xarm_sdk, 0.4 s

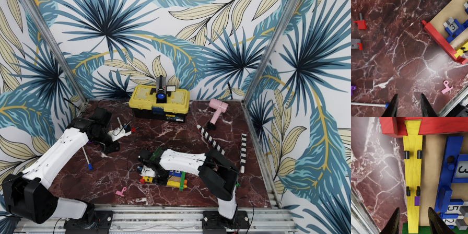R 166 -12 51, -1 0 -100, 98 -18 -1, 36. L 276 205 175, 18 -19 -96, -80 -60 -3, 29. Camera -109 -63 898, 62 -1 -79, 0 -100 2
right.set_servo_cartesian([165.7, -12.3, 51.1, -179.7, 0.2, 79.4])
right.set_gripper_position(337)
left.set_servo_cartesian([276.0, 204.5, 175.2, -178.3, -15.2, -53.9])
left.set_gripper_position(276)

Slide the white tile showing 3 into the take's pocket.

right.set_servo_cartesian([165.6, -12.7, 37.1, -179.7, 0.3, 79.4])
right.set_gripper_position(335)
left.set_servo_cartesian([275.9, 204.4, 175.3, -178.3, -15.2, -53.9])
left.set_gripper_position(278)
